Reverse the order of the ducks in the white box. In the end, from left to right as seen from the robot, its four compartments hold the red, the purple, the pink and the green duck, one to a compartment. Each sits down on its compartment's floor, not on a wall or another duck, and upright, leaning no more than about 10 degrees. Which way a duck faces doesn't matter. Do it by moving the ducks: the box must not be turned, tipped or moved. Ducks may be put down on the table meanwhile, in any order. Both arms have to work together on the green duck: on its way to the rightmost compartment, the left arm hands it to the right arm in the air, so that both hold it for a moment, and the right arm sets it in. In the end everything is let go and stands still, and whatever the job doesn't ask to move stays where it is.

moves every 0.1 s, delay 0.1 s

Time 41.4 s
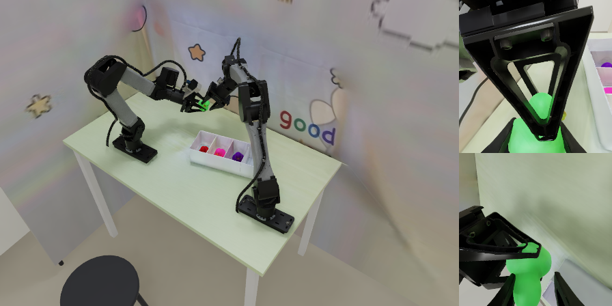C545 R475730549433574507574567490042 L477733553593536490484515402042

R500493500503501499495
R500494500502501500495
R501496500501501500494
R501499501500500500494
R501501500500500500494
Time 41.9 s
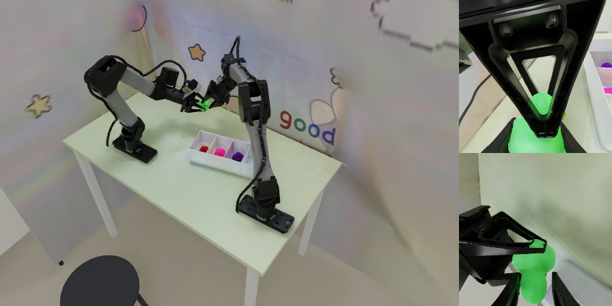C545 R475728549434574510574567491034 L477733553593536490484515402042

R501501500499500500494
R501501500500500500494
R501501500500500500494
R501501501500500500494
R502502500499500500494
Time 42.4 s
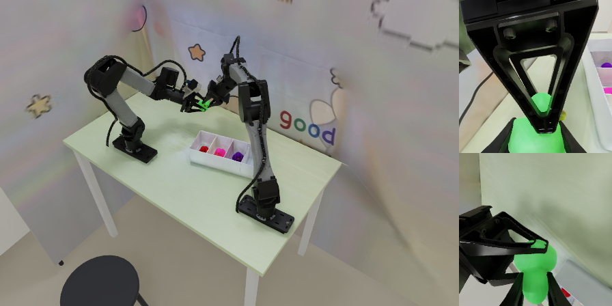C545 R475728549434574510574567492025 L477733553593536490484515402042

R501502500499500500494
R500501500500500500494
R500501500500500500495
R500501500500500500507
hold
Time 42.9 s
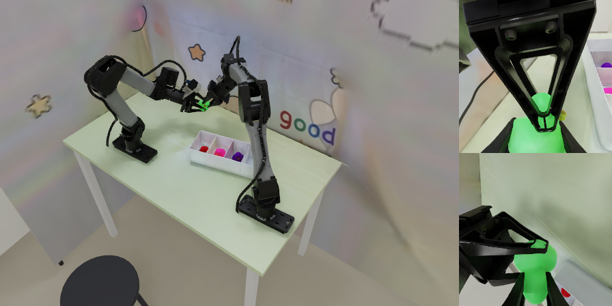C545 R475728549434574510574567492023 L477732553593536490484515402042

hold
hold
hold
L499501500500500501534
L499501500500500501534
L500501500500500500520
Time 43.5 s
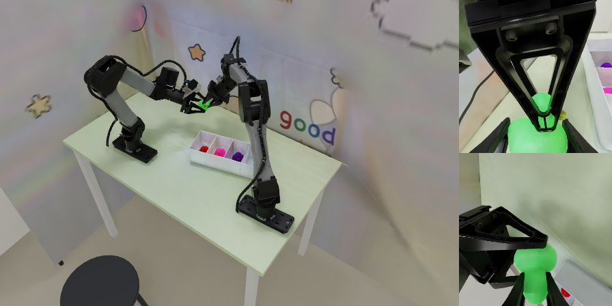C545 R475729549434574509574567491023 L477733553593536490483514402075

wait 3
R505500500 L494498501
R510499499 L487495502
R521500490499500497500 L475491502500500501500
R531499482499501494500 L464488502499499502500
R527495483500501495500 L471492498
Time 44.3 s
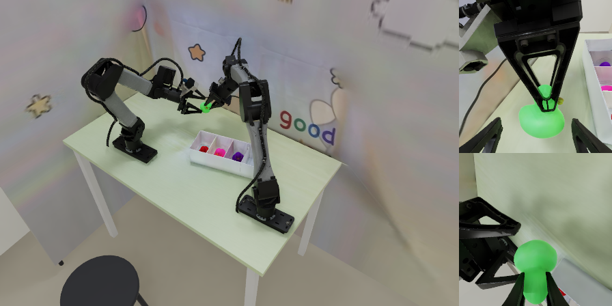C545 R481731546436577508576564488023 L469729555593536494487516402076

R526492477501502492500 L480494494496500504500
R524494472500502490500 L488499492493498506500
R528499465499503487500 L488499494492495507500
R521498476500502490500 L491498497495495506500
R521499476499502490500 L494500500494492508500
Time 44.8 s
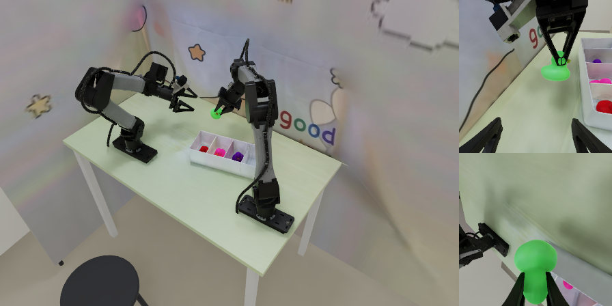C545 R489730536445583509582556485023 L465728552592540493487512402076

R523501473498503488500 L496502502492489510500
R529504465497504486500 L497502502491486511500
R524501472498503489500 L498501503493488509500
R525499473498504489500 L497502504493487510500
R526501471497505488500 L497502505492486511500
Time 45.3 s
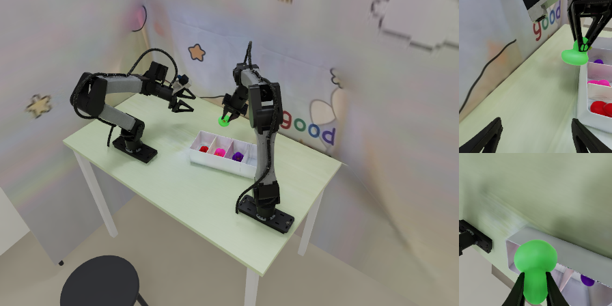C545 R497730525456589510587545482023 L464729551588548499497504400076

R531505463495505486500 L497501504492485512500
R525502471496505488500 L497500505494487509500
R525501471496505488500 L496501505493486510500
R527503469496506487500 L495502504493485510500
R531505461494506485500 L496500503492484511500
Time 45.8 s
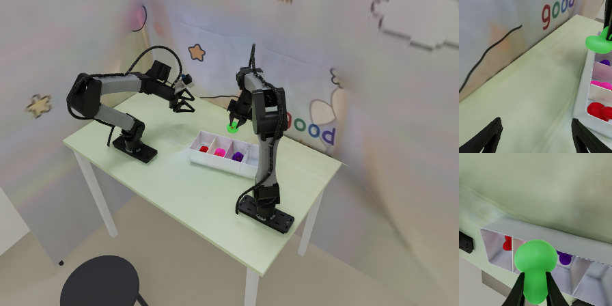C545 R505731514470595509592532477023 L464729550581558504508495400076

R525502469495505488500 L496499505495486509500
R526501470495505488500 L495500506494485509500
R527503469495506487500 L495501506494485510500
R528505466494506487500 L496500505494486510500
R526503468495506488500 L496499505495487509500
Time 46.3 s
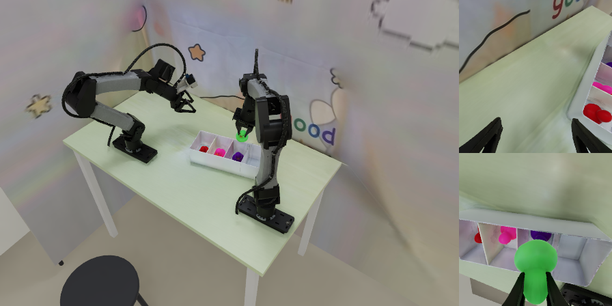C545 R514732502483598506594518471023 L464729549574567509521490403076

R519501479496504491500 L495501506496489507500
R516502481496504492500 L495502505496489507500
R514502483496503492500 L496501505496489507500
R514503482496504493500 L497499504497490507500
R513501483496503493500 L497499505498491506500
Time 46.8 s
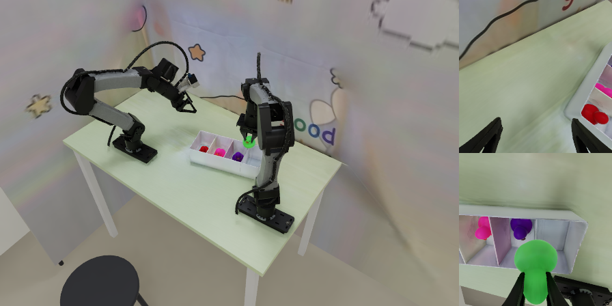C545 R519733496491599505594510468023 L464730548568572511530486406076

R512501485496503494500 L497499505498491506500
R511501486496503494500 L497500505498492506500
R511502486496503495500 L497498505498492505500
R511501486496503495500 L497498505499493505500
R509501489496503496500 L497498504498491506500
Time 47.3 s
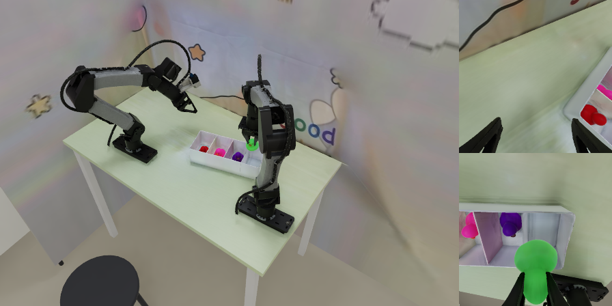C545 R521733493495600504594506467023 L463730548563576513537485408076

R507500491497502497500 L497499503496489508500
R505501493497502497500 L497499504497490507500
R505501493497502497500 L496499505498492505500
R505501493497502497500 L495500506500494504500
R504501493497502498500 L497499505501495503500
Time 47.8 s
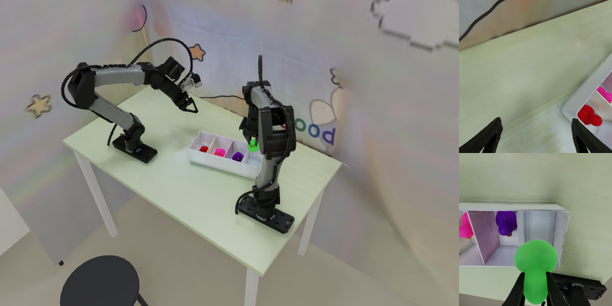C545 R522733492497600504594504466023 L463730547558580513543483411076

R503501494497501498500 L498498506501496502500
R502500496 L498497505501497502500
R501500498 L499497505501498501500
L499499503
L499500502
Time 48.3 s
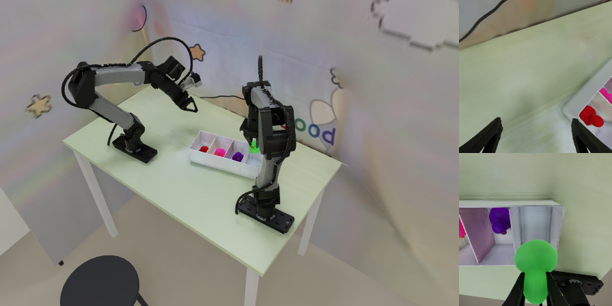C545 R523733490499600501594502465023 L463730548557581515546484412076

hold
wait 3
R500510501
R500521500500501500500
R500535500500502500500
R499541503
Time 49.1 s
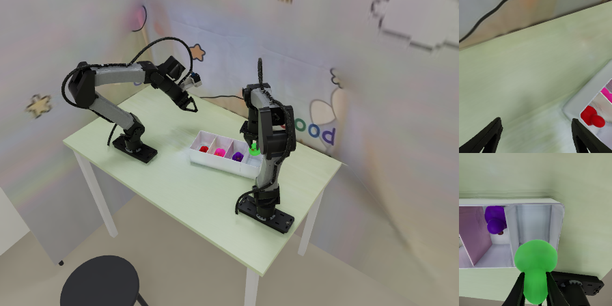C545 R523738488499600498593500464023 L463730548556581515546485413076

R498532508503502501500
R498528511504502501500
R498525512505501501500
R498525510504501501500
R498519508
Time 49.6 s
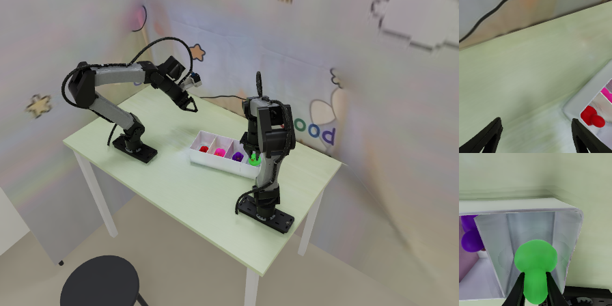C545 R523749487499600498593500462023 L463730548556581515546485413076

R498515509503500501500
R498514508
R499514506
R499514504
R498513504
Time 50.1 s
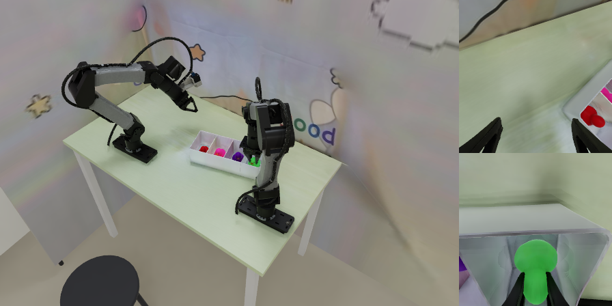C545 R523754489499600500593501462023 L463730548556581515546485413076

R498513504
R499513504
R499510504
R499507504
R499505504
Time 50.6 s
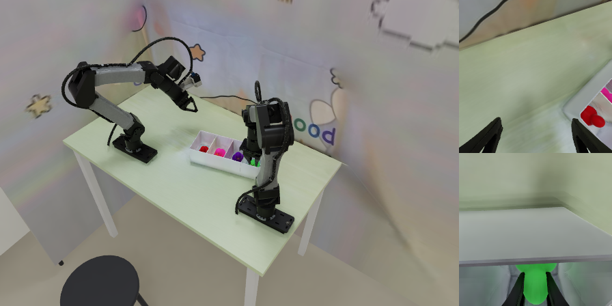C545 R523757489499600500593501462023 L463730548556581515546485413076

R499504503
R499504502
R499504501
R499503500500500500514
R499501500500500500507
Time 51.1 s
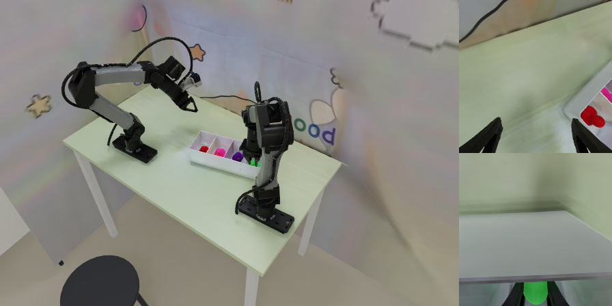C545 R523758490499600501593501462027 L463730548556581515546485413076

hold
hold
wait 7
R500495500
R500490500
R500477500
